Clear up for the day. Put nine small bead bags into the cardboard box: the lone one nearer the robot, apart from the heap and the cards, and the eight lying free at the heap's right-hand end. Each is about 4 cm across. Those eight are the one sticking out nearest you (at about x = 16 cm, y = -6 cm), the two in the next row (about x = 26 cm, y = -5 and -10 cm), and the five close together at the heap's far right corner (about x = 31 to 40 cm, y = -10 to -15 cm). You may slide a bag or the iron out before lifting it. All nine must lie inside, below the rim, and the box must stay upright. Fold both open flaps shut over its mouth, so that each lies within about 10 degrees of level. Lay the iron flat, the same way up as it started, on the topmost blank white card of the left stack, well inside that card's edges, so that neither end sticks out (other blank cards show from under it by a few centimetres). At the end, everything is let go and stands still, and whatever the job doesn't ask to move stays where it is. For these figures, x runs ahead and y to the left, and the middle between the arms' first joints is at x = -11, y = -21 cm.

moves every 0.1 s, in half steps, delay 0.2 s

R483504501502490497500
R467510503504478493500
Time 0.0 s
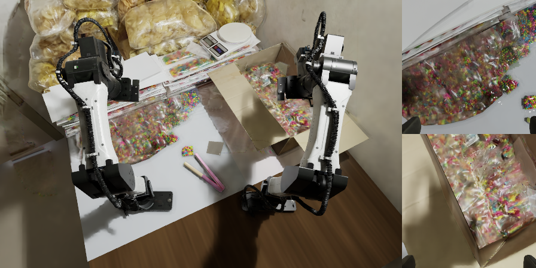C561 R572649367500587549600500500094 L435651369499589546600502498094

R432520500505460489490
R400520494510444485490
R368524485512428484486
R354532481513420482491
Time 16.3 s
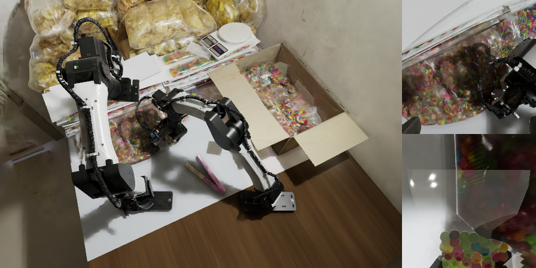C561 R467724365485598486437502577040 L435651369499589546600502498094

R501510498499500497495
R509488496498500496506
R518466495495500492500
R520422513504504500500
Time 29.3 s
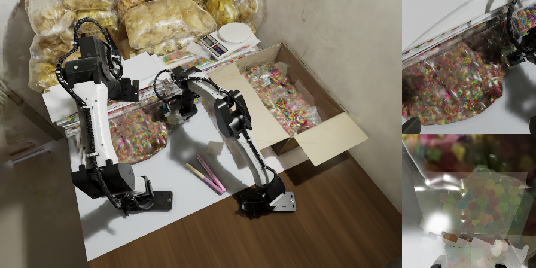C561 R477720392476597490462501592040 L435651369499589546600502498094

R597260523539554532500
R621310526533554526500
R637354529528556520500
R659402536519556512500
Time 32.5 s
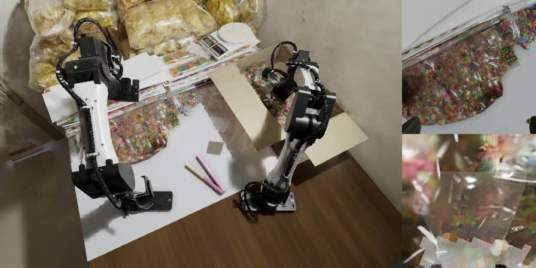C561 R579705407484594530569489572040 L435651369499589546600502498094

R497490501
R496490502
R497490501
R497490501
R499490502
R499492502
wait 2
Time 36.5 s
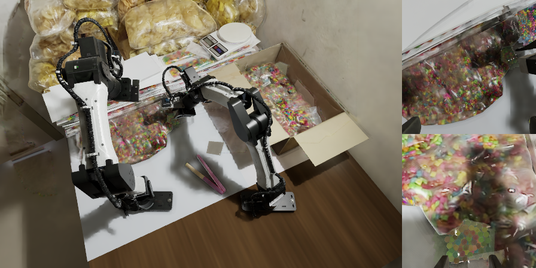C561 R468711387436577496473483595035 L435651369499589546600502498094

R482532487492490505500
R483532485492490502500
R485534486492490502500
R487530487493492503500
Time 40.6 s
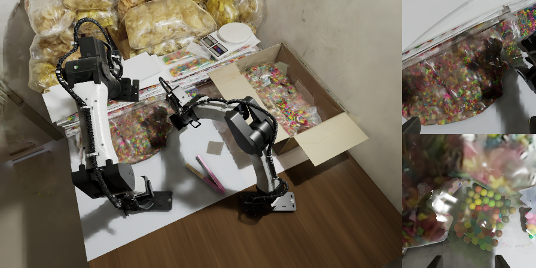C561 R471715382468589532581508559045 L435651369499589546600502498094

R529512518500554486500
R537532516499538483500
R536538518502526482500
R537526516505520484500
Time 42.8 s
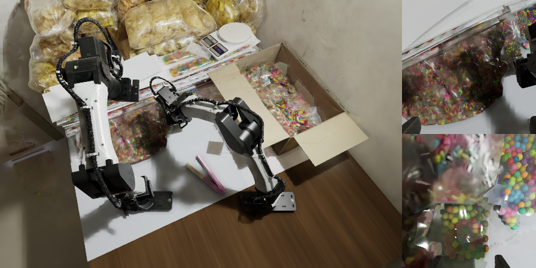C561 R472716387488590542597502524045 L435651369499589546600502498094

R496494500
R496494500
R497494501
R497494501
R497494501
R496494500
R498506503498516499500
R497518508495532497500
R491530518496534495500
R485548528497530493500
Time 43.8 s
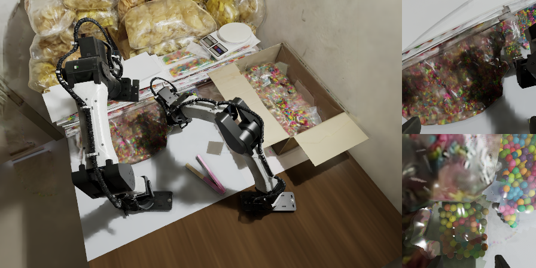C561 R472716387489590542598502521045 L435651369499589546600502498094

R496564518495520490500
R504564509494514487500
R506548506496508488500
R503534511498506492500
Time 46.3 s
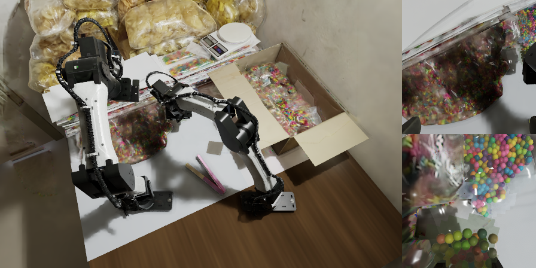C561 R477705389502592540600495505035 L435651369499589546600502498094

R626362529501488510500
R638396528499486509500
R645412532499486509500
R652436532499486509500
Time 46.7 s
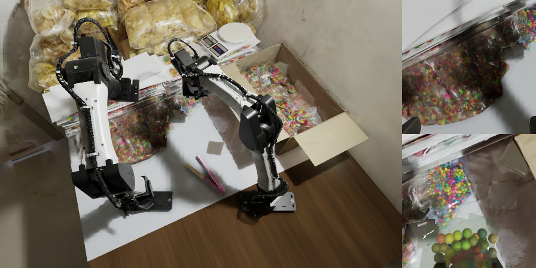C561 R497683399501590544600498502035 L435651369499589546600502498094

R656458527497484508500
R653472523495482508500
R649482522495482508500
R645478532500482507500
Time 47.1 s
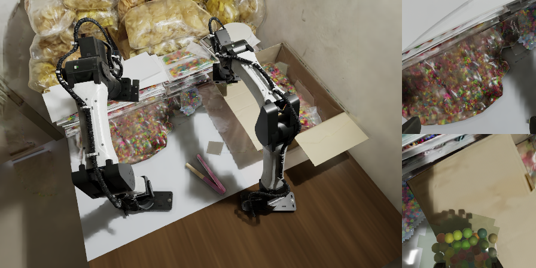C561 R526677408503591542600497498035 L435651369499589546600502498094

R640472543505484508500
R626482563514486508500
R618504576516488508500
R587558561512488507500
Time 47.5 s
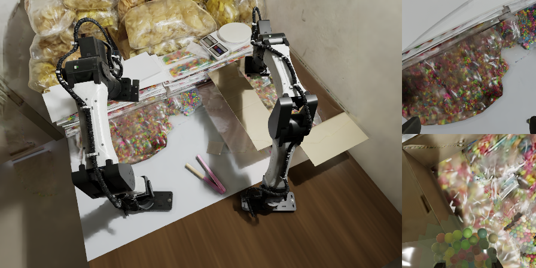C561 R559675416506591541600496495035 L435651369499589546600502498094

R564588556514488508500
R528608534511486509500
R506622520507486511500
R492600516507488511500
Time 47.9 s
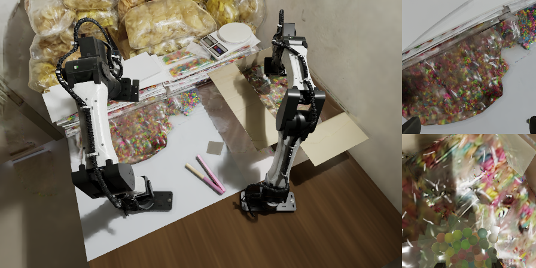C561 R575689419507592538600495493035 L435651369499589546600502498094

R489572517510490511500
R491530522515490510500
R492504524515492510500
R492496521514492511500
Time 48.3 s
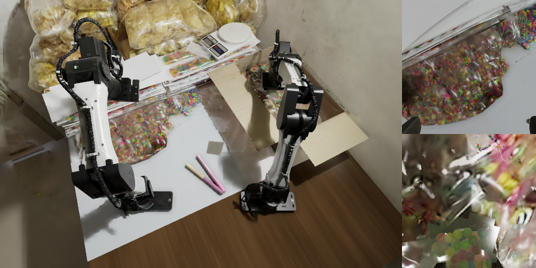C561 R575705418506594534600496495035 L435651369499589546600502498094

R492498514511492509500
R491498511510492511500
R489500510510492511500
R490498508508492510500
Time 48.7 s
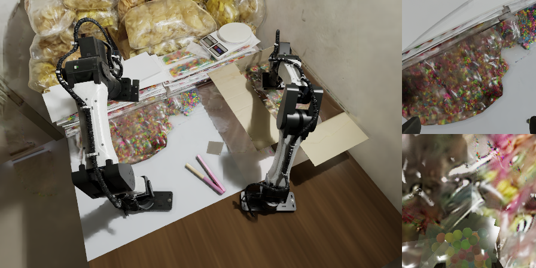C561 R575704419505593537600496495035 L435651369499589546600502498094

R491494506507494507500
R492490505505496503500
R495488504
R497488501
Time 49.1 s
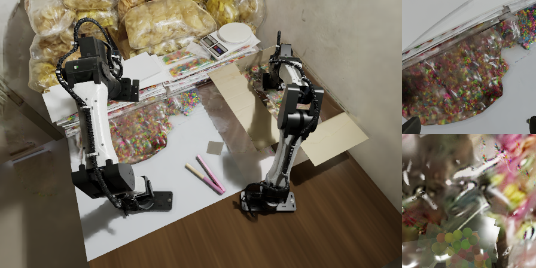C561 R574706420501592539600500498035 L435651369499589546600502498094

R500488500
R500488500
R500490500
R500488500
R500490500
R500490500
R500490500
R500490500
R500492500
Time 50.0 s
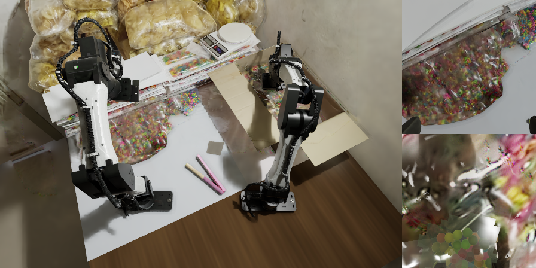C561 R574705420500592539600501498035 L435651369499589546600502498094

hold
hold
hold
hold
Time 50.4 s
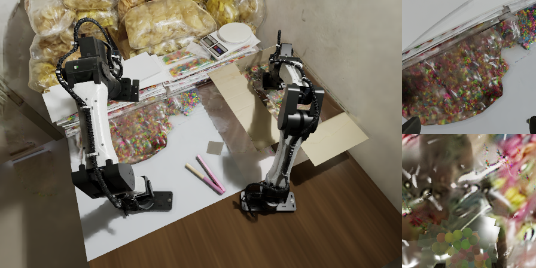C561 R574704420500592540600501498035 L435651369499589546600502498094

R501504491496500500514
R500506486492500502512
R495490473487500501507
R492472464482498503500
R488422471489500503500
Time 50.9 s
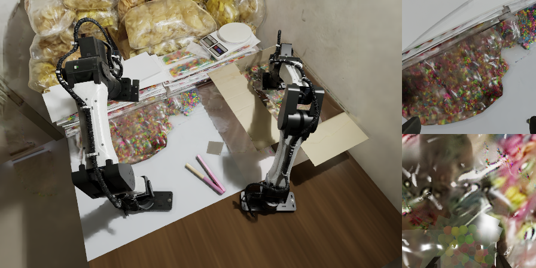C561 R574705419500592538600501498047 L435651369499589546600502498094

R487380480
R465360485503500499500
R443360486507500500500
R396406463502498501500
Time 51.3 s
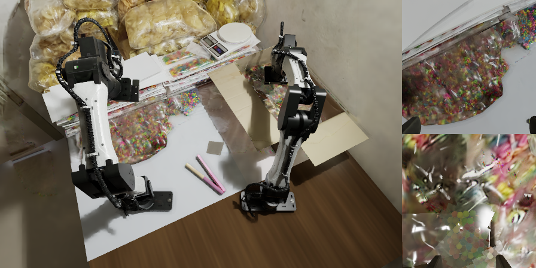C561 R573691419500592539600501498047 L435651369499589546600502498094

R365444448496496502500
R343486430490496501500
R338510424488496500500
R341528419487498499500
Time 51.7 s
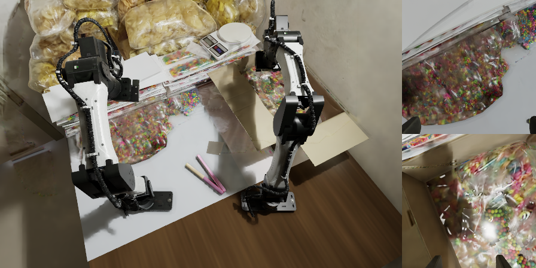C561 R552670416496588547600502505047 L435651369499589546600502498094

R345530424488500497500
R345526431492500497500
R343520437497500498500
R336518456507496504500
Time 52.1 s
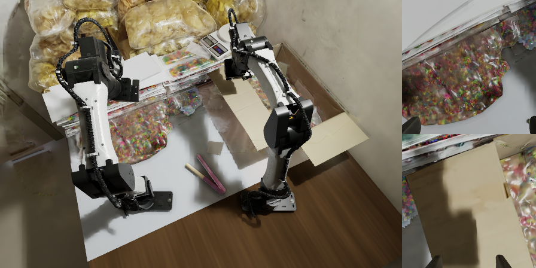C561 R522671404491589544599503514047 L435651369499589546600502498094

R329518480515494510500
R347554496519490514500
R363594508523486517500
R415672503508490505500
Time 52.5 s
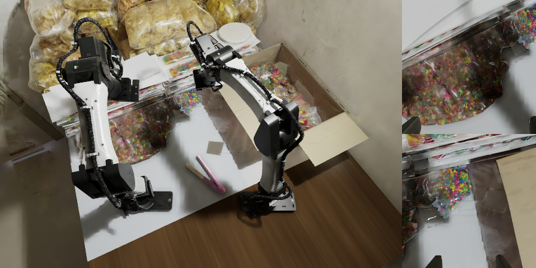C561 R498670395484587547597505524047 L435651369499589546600502498094

R455708493500492496500
R463684517497498493500
R459662543496502491500
R457628553495504492500
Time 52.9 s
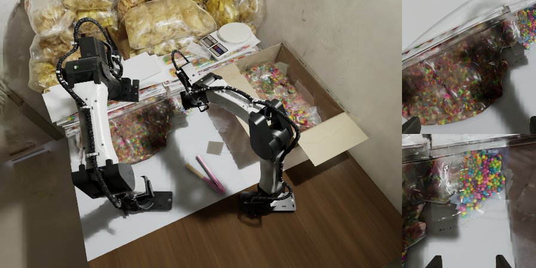C561 R488694390481588544595505531047 L435651369499589546600502498094

R469602546495504492500
R478554536
R483528527504504500500
R491524518
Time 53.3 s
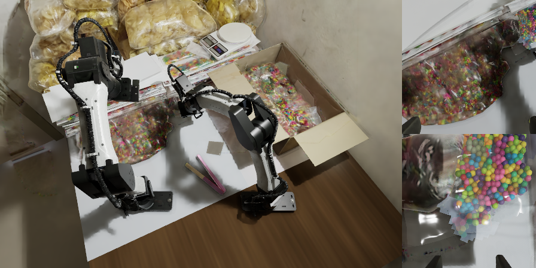C561 R484712395485590540595503531047 L435651369499589546600502498094

R496530514
R497530512
R497532512
R498530511
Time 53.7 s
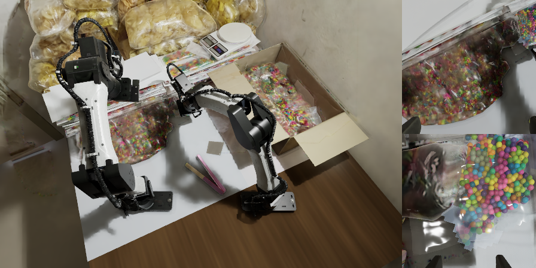C561 R482712396483589541595503531047 L435651369499589546600502498094

R500522507
R500508504
R498498503
R499496502
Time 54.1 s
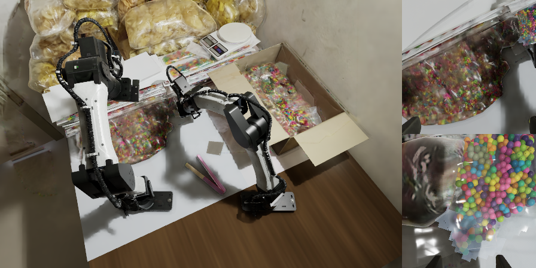C561 R482716397485590541596502530047 L435651369499589546600502498094

hold
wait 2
R501510506499498494500
R501522513496496491500
R500536519495494490500
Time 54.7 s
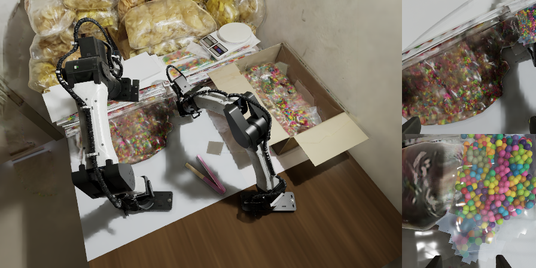C561 R482715398485590542596502529047 L435651369499589546600502498094

R505550515493494489500
R508552505493494489500
R511544505492496490500
R510528506495496492500
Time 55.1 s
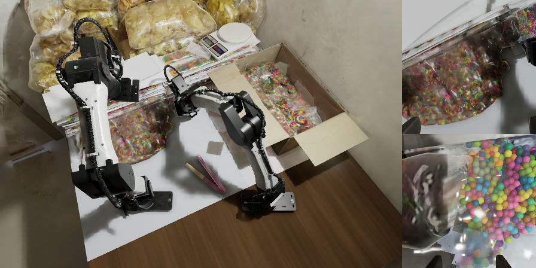C561 R480720401486590542595501530047 L435651369499589546600502498094

R510522506496496495500
R514522500494496494500
R514520497494498494500
R514520497494498494500
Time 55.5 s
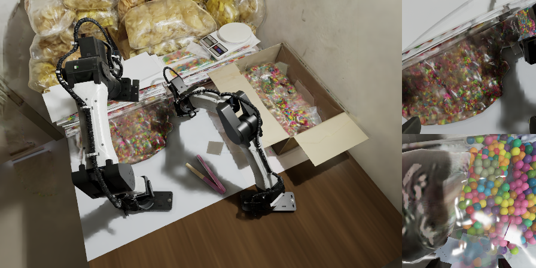C561 R479722402487590541595499531047 L435651369499589546600502498094

R512520496496498495500
R512516496495498497495
R511512497495498497495
R509510496497498498492
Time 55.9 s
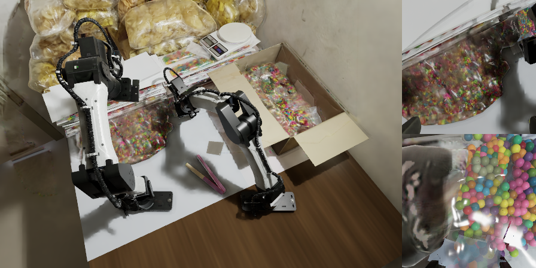C561 R480723402488591541595499531046 L435651369499589546600502498094

R506510494497498498492
R503506492497498498492
R501506491497498498492
R501506491496498500492
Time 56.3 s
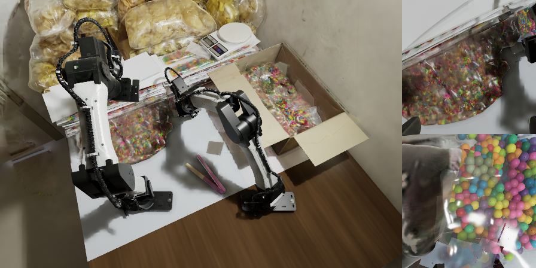C561 R481724403489591540595498531035 L435651369499589546600502498094

R501504491496498500492
R501504491497500501495
R503504492497500501495
R512486477493500496506
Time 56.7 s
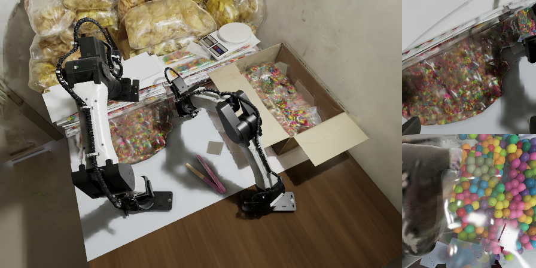C561 R481724403489591540595498532033 L435651369499589546600502498094

R525468459489502491500
R535422449489504491500
R545378436489506491500
R548326445497510498500
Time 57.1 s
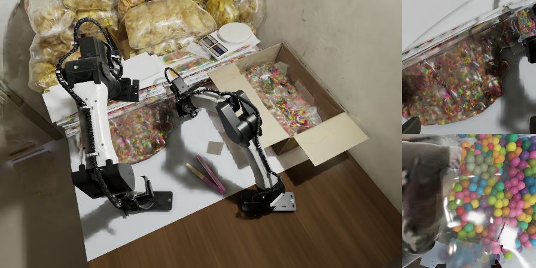C561 R483724400491592537595496532033 L435651369499589546600502498094

R547288459506512506500
R553274476514512511500
R560278483518510513500
R595314491516510512500
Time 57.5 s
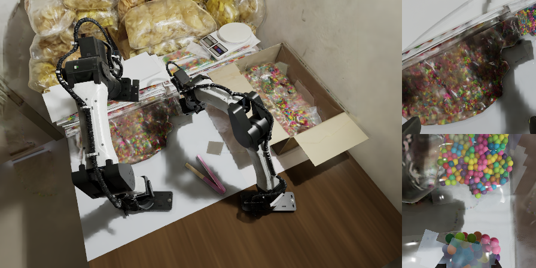C561 R489701393494594534595495530033 L435651369499589546600502498094

R623346499514510508500
R655394501508510505500
R668428499507506504500
R675458492503502502500
